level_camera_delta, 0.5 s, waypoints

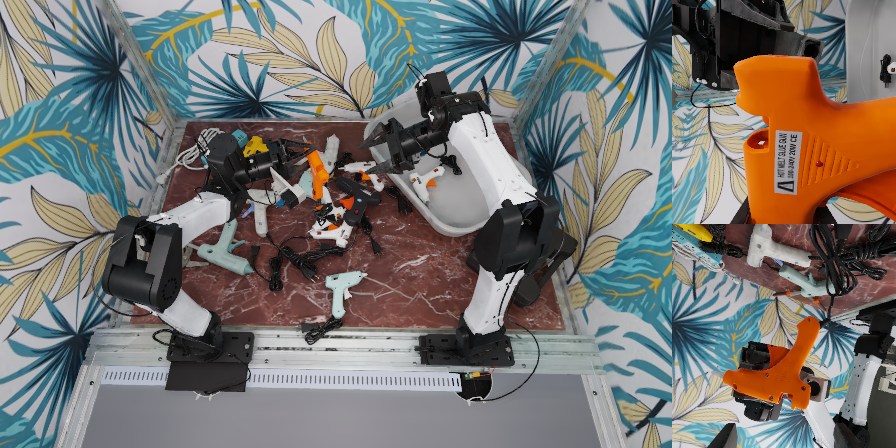R 57 633 514, -86 51 -3, 21 30 -93, 56. L -66 639 537, 95 -2 30, -1 99 10, 29. Camera 928, -1 87 49, 100 2 0

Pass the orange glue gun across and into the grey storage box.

R500500500500500500501 L538447486552523496471
